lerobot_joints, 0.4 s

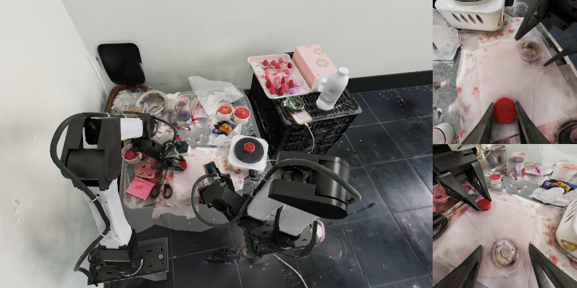R joints 62 88 8 41 36 25, 214 -30 21, 80 29 -52, 35 -94 1, 70. L joints -10 116 66 -46 45 98, 295 59 16, -19 -68 -71, -97 26 2, 30. Camera -123 -2 775, 54 -8 -84, -15 -99 0
{"right_j1.pos": 62.0, "right_j2.pos": 88.3, "right_j3.pos": 7.8, "right_j4.pos": 40.8, "right_j5.pos": 35.6, "right_j6.pos": 25.0, "right_grip.pos": 76, "left_j1.pos": -9.9, "left_j2.pos": 116.0, "left_j3.pos": 65.9, "left_j4.pos": -46.3, "left_j5.pos": 44.7, "left_j6.pos": 97.6, "left_grip.pos": 33}

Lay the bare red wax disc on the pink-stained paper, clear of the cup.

{"right_j1.pos": 58.9, "right_j2.pos": 61.5, "right_j3.pos": 16.5, "right_j4.pos": 9.6, "right_j5.pos": 37.7, "right_j6.pos": 25.8, "right_grip.pos": 76, "left_j1.pos": -10.3, "left_j2.pos": 104.3, "left_j3.pos": 65.0, "left_j4.pos": -51.3, "left_j5.pos": 45.2, "left_j6.pos": 92.6, "left_grip.pos": 27}
